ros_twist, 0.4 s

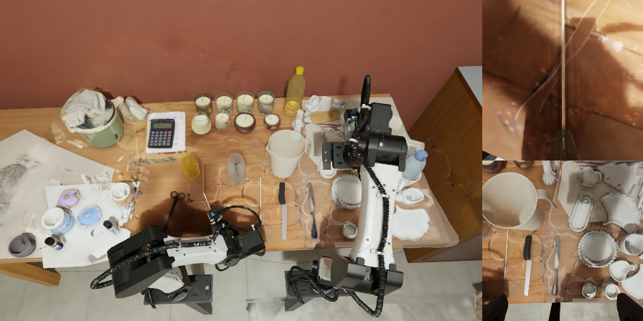R 271 -266 319, 47 -1 -88, -2 -100 0, 94. L 157 85 31, 55 19 -81, 37 -93 4, 1. Camera -139 13 1000, 52 0 -85, -4 -100 -2

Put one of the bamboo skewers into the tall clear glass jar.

right_twist: {linear: {x: 0.000, y: 0.000, z: 0.000}, angular: {x: 0.00, y: 0.00, z: 0.00}}
right_gripper: {position: 0.094}
left_twist: {linear: {x: 0.069, y: -0.034, z: 0.200}, angular: {x: -0.60, y: 0.24, z: 0.32}}
left_gripper: {position: 0.000}
